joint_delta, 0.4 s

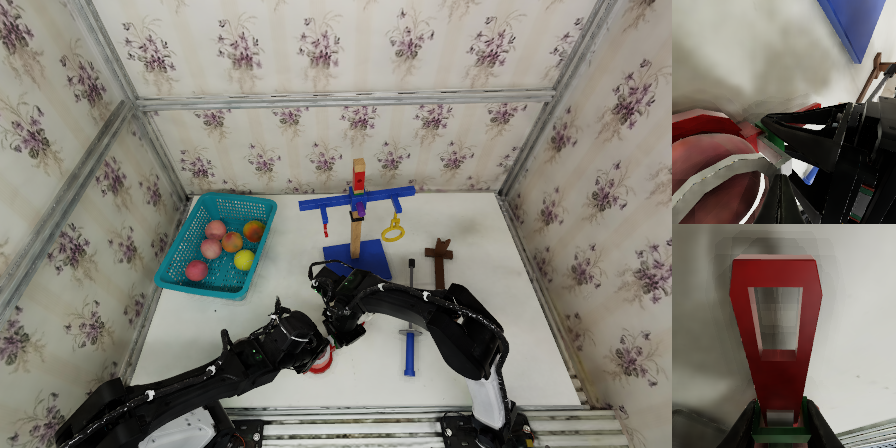R joints 50 117 83 -52 -15 105, 214 31 32, -14 22 -97, -80 -59 -2, 34. L joints -51 65 28 -8 2 -89, 190 61 80, 42 -55 -72, 43 -58 69, 0. Camera -113 27 923, 63 0 -78, -2 -100 -1

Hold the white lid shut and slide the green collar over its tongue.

R505502500506498502498 L499472535404495497500
